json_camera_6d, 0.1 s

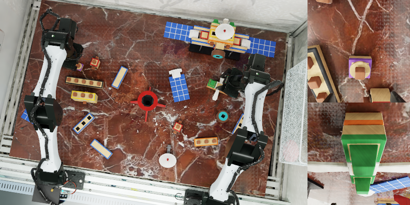R 270 -79 1318, -46 -5 89, -39 91 -15, 47. L -321 -167 1340, -1 17 99, 28 -95 16, 53. Camera 1361, 0 -17 -98
{"right": {"position": [0.270, -0.079, 1.318], "rotation": [0.799, 0.413, 0.436, -0.389, 0.909, -0.148], "gripper": 0.047}, "left": {"position": [-0.321, -0.167, 1.340], "rotation": [-0.959, -0.279, 0.042, 0.282, -0.946, 0.162], "gripper": 0.053}}

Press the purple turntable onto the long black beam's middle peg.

{"right": {"position": [0.270, -0.079, 1.321], "rotation": [0.800, 0.414, 0.434, -0.385, 0.909, -0.157], "gripper": 0.048}, "left": {"position": [-0.322, -0.165, 1.349], "rotation": [-0.953, -0.300, 0.047, 0.303, -0.938, 0.171], "gripper": 0.054}}
